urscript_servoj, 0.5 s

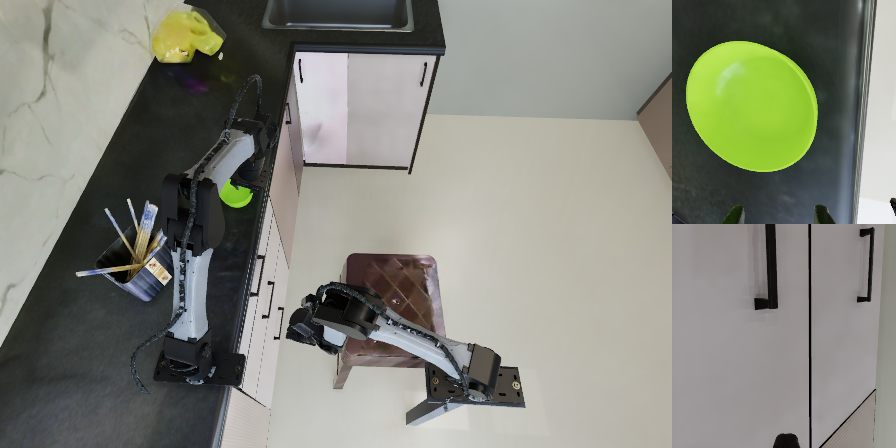R joints 69 173 81 46 2 76, 180 158 -261, 27 64 -72, -2 -75 -66, 1. L joints -12 131 117 -74 -21 -7, 459 278 101, 12 35 -93, -4 -93 -35, 34. Camera -158 -16 907, 54 4 -84, 6 -100 -1
servoj([1.2103, 3.0263, 1.4222, 0.7942, 0.0268, 1.3199]) # right
rq_move(252) # right
servoj([-0.2011, 2.2836, 2.0497, -1.2852, -0.3692, -0.1257]) # left
rq_move(163) # left

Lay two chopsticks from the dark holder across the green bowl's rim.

servoj([1.1334, 2.8956, 1.2076, 0.8357, 0.0369, 1.3228]) # right
rq_move(222) # right
servoj([-0.1198, 2.1045, 2.0346, -1.4217, -0.3727, 0.0261]) # left
rq_move(162) # left
